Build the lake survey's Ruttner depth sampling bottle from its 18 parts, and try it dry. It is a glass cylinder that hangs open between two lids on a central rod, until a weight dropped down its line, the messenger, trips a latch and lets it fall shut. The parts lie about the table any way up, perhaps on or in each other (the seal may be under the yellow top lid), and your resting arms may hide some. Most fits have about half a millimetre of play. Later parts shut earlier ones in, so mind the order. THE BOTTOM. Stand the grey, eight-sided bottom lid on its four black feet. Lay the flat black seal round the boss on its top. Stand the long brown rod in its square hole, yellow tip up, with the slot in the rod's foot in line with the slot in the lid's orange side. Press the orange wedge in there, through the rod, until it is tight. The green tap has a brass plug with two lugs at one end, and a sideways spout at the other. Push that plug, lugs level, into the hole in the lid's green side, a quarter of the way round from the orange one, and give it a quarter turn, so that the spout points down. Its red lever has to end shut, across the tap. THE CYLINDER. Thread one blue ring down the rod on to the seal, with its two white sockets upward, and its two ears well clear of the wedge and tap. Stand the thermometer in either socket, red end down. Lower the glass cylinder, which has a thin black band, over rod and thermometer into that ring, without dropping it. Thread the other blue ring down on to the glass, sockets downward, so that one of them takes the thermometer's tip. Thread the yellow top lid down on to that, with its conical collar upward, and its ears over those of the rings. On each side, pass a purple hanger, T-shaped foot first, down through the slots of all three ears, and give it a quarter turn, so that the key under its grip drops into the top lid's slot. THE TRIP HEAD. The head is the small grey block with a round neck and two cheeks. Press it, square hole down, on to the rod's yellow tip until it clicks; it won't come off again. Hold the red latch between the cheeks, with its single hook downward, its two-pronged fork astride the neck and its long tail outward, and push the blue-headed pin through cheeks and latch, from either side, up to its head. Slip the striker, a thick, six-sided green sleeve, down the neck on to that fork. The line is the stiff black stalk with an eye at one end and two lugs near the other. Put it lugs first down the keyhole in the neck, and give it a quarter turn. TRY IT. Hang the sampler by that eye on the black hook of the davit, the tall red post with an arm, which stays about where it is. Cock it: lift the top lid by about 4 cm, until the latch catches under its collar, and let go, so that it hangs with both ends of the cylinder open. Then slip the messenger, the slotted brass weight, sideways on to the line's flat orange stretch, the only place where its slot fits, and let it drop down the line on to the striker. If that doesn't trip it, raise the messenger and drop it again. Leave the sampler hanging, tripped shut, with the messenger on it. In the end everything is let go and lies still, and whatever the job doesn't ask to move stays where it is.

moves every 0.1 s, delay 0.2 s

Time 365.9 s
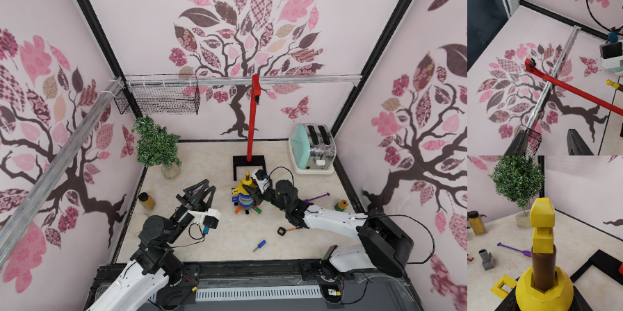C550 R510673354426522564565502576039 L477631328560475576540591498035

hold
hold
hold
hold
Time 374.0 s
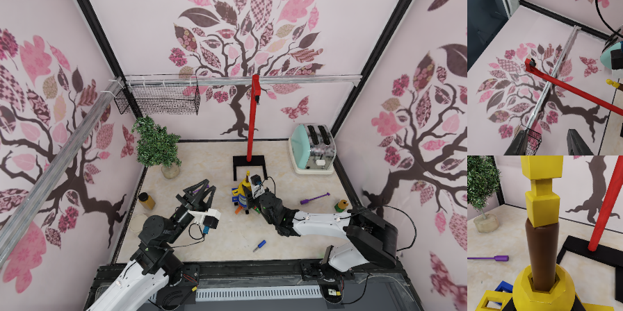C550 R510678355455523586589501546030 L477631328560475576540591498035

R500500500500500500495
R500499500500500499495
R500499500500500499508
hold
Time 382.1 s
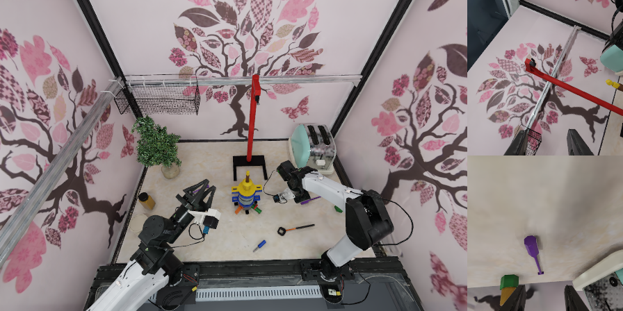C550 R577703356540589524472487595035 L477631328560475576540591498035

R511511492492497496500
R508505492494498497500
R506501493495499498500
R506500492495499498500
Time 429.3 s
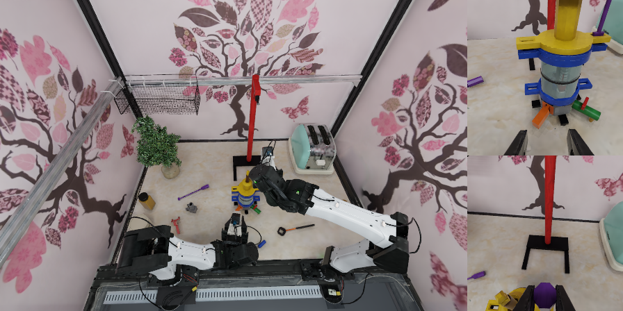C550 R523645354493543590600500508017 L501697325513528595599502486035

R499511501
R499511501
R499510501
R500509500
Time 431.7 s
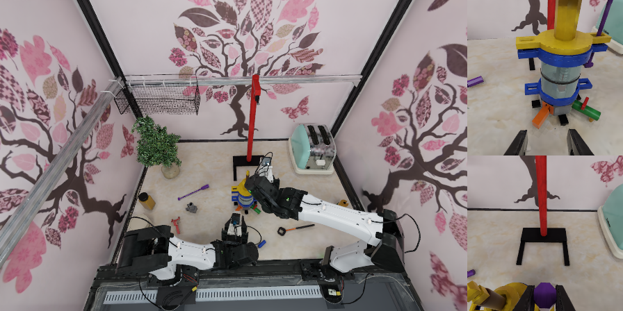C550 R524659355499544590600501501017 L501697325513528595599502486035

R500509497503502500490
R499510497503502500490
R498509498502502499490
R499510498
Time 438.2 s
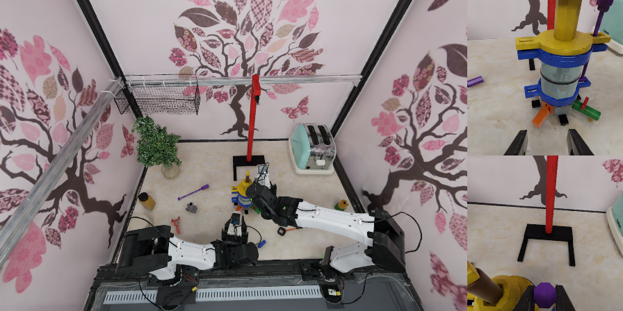C550 R522667354493540591600499508017 L501697325513528595599502486035

R504498500
R504498500
R504498500
R503498500
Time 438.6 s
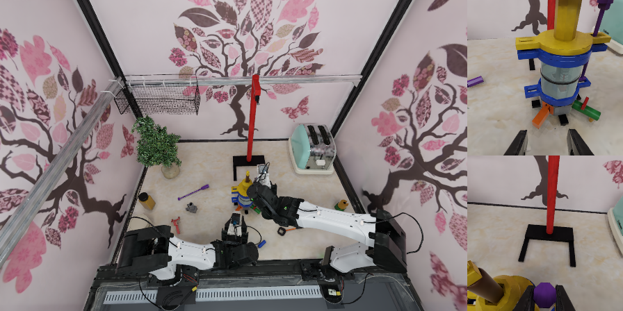C550 R522667354492540591600499509017 L501697325513528595599502486035

R502498501
hold
hold
hold
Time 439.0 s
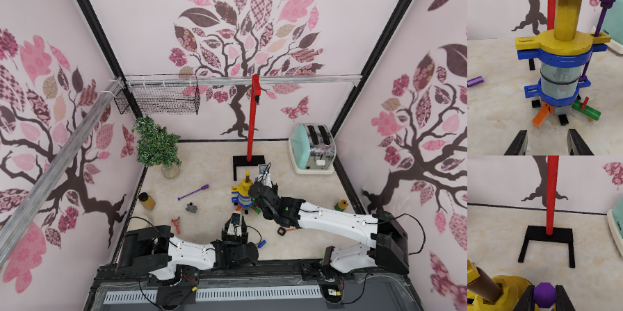C550 R523667354492539592600499509017 L501697325513528595599502486035

R501503500
R502506501
R502508501
R501506501
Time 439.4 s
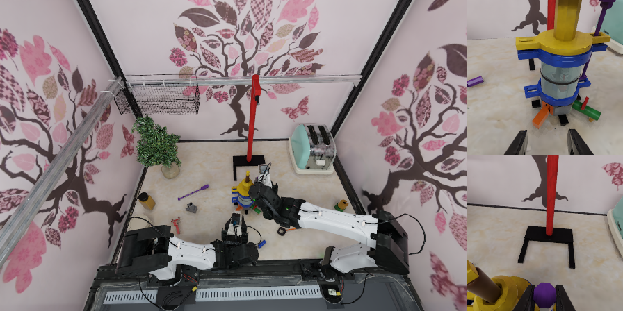C550 R523667354492539592600499509017 L501697325513528595599502486035

R499503500
R500502500
hold
hold
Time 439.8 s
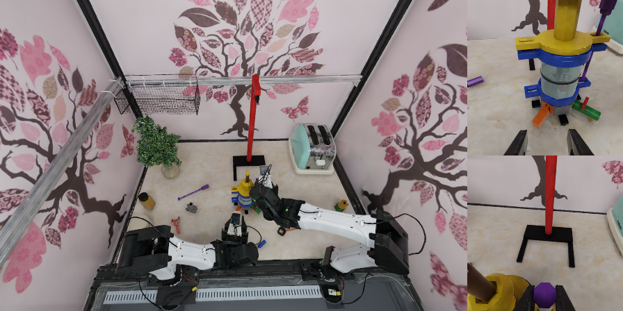C550 R523669354492538592600499509017 L501697325513528595599502486035

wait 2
R499503500500500501490
R498505500
R498507500
R498509500
R498510500
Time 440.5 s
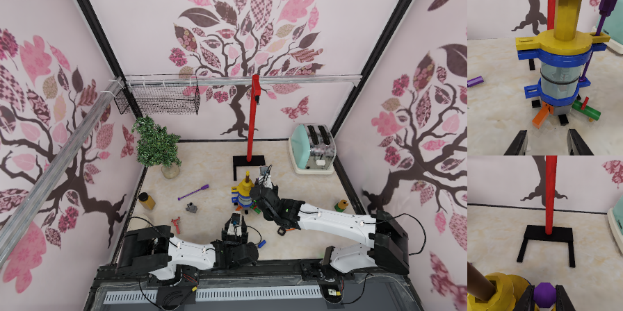C550 R523669354492538592600500509017 L501697325513528595599502486035

R498511500
R500500500
hold
hold
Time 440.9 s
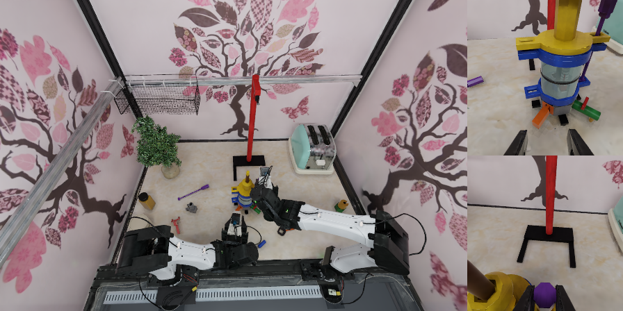C550 R523670354491537592600500509017 L501697325513528595599502486035

hold
R498502500500499500490
R497504501500498500490
R497507501
R497510501499497500490
R497509501
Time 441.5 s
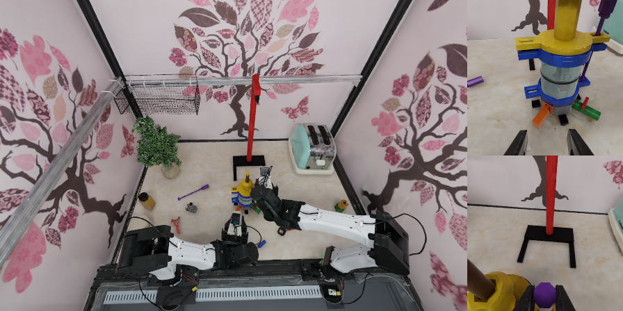C550 R523670354491537592600500510017 L501697325513528595599502486035

R497511502
R498511502499498499490
R498511501
R498511501
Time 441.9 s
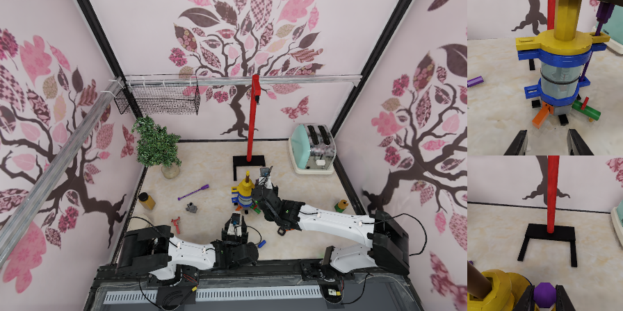C550 R523672355490538592599501511017 L501697325513528595599502486035

R498509501
R497508501
R497507501
R497507501
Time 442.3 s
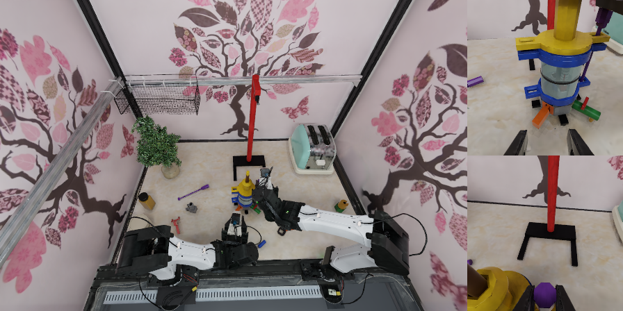C550 R524673355489538592599501512017 L501697325513528595599502486035

R498506501
R498506500
R498505500
R499503500
hold
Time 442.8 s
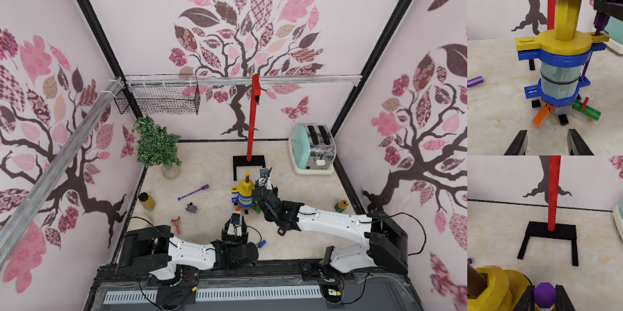C550 R523674355489539592599500512017 L501697325513528595599502486035

hold
hold
R490497497499487500490
R481495495499475500490
R483494493500467500490
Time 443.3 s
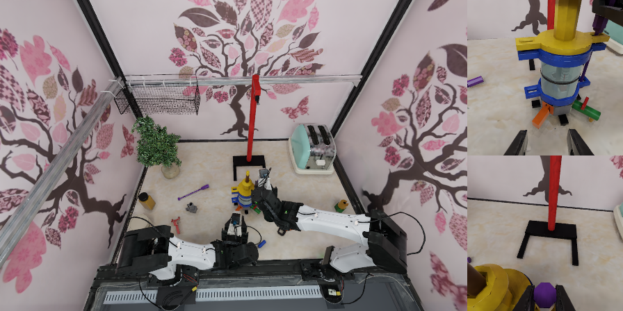C550 R523675355488539591599499513017 L501697325513528595599502486035

R485493490501463500490
R487494488501461500490
R487494486502460500490
R488495485502460500490
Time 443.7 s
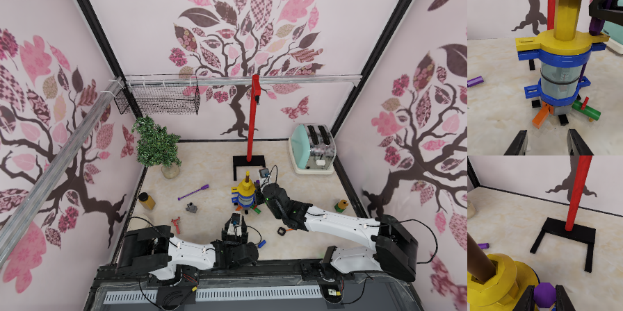C550 R522675355462541583591500541017 L501697325513528595599502486035

R488495484502459500490
R489495483502459500490
R490496482502459501490
R492497481502460501490
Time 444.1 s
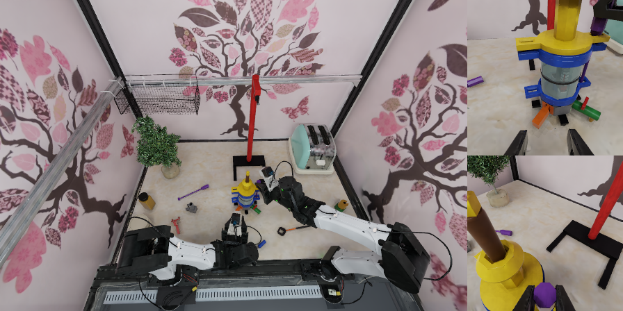C550 R523675355440541569576500565017 L501697325513528595599502486035

R492499481501460500490
R492499481500460500490
R494500480499461500490
R497501479498461500490
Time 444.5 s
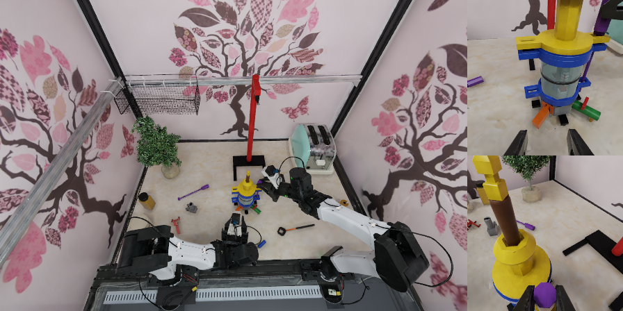C550 R524676354419540543547499588017 L501697325513528595599502486035

R499501478497462500490
R500500482496465500490
R500498486496469501490
R500495493497476502490
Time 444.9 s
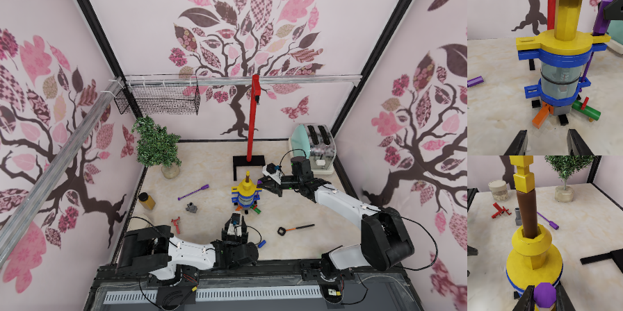C550 R524676354410541515516499599017 L501697325513528595599502486035

R499493498499482502490
R499495496499488502490
R499497495500493503490
R500500493500495503490
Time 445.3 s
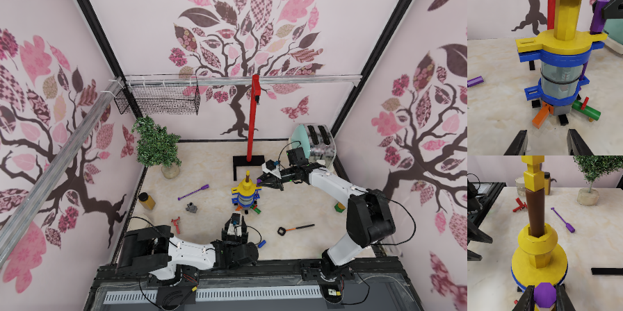C550 R523676356409541499499500600017 L501697325513528595599502486035

R500503494499497502490
R500504494498497502490
R500506494497498502490
R500506495496498501490
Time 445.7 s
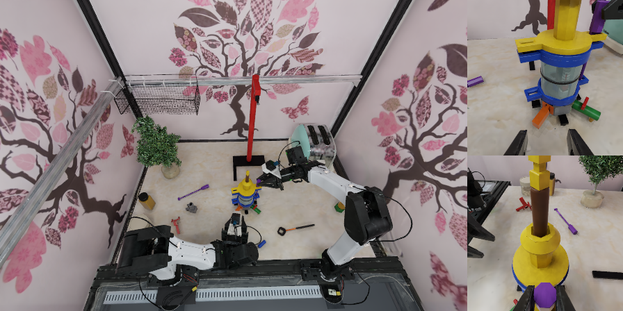C550 R523676356409540496495498600017 L501697325513528595599502486035

R500505495496498501490
R500505495496498500490
R500505495496498500490
R500505495496499500490
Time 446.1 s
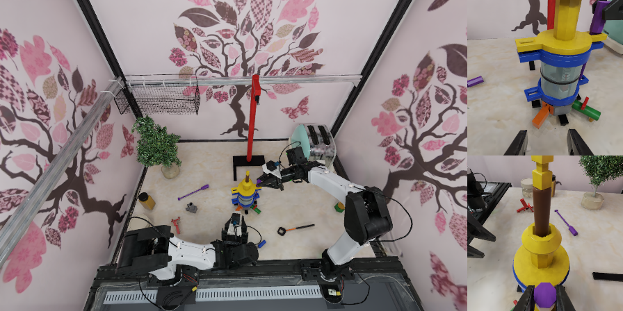C550 R523676356408539496495498600017 L501697325513528595599502486035

R500505495496499500490
R500505496496499499490
R500505496496499499490
R500505496497499499490
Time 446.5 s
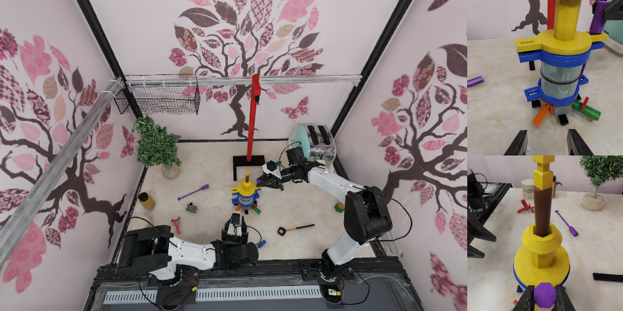C550 R523676356408539495494497600017 L501697325513528595599502486035

R500504498497500498490
R501504498497501498490
R501504499497501498490
R501504499497501498490
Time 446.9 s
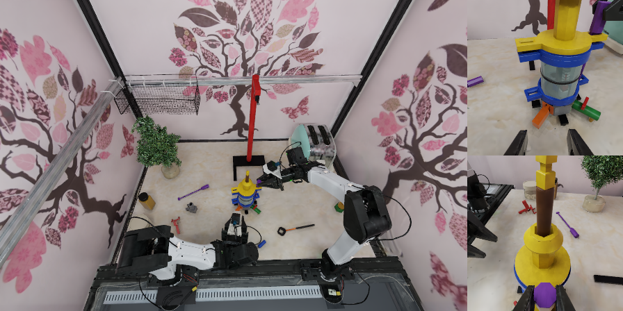C550 R523676355407537494493497600017 L501697325513528595599502486035

R501504498498501498490
R501504499498501498490
R501504499
R501503498
R501501498
R500498498
R501499497497502498490
R501500496497502498490
R501502496497502498490
R501504496497502498490
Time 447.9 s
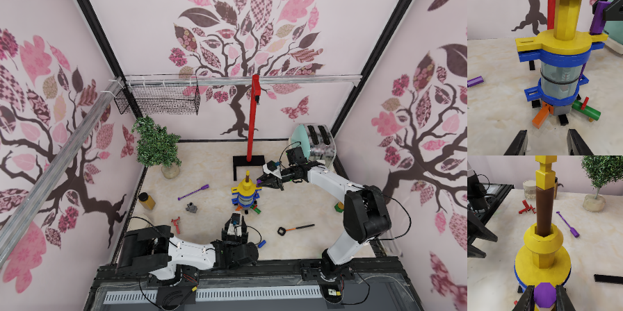C550 R523676355408538494493498600017 L501697325513528595599502486035

R501504496497502498490
R501504496497502498490
R501504496497502498490
R501504496497502498490
R501504496497502498490
R501504496497502498490
R501504496497502498490
R501504496497502498490
R501500496497502498490
R501497496497502498490
R501497496497502498490
R501497496497501498490
R501498497497501498490
R501500496497501498490
R500499497497501499490
R500499497
R500499497
